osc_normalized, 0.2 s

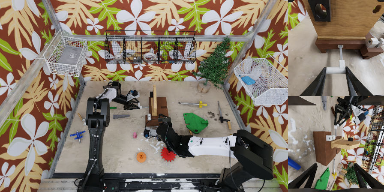R 300 -13 134, 89 19 -43, 43 2 90, 91. L 480 120 58, 0 -87 -50, -100 -1 0, 42. Camera -125 85 874, 64 -1 -77, -1 -100 0

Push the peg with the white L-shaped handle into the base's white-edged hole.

[0.000, 0.000, 0.000, 0.000, 0.000, 0.000, -1.00, 0.003, -0.033, 0.007, -0.009, -0.010, 0.000, 1.00]
